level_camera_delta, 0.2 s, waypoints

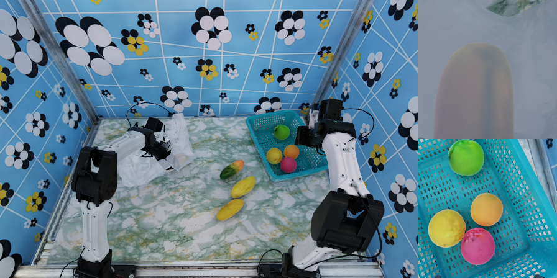R 358 647 524, 11 83 55, 98 0 -19, 61. L -166 832 554, 44 89 12, 56 -17 -81, 79. Camera 879, -1 77 63, 100 1 0

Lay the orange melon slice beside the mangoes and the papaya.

R500500500500500500499 L495506504502498503501
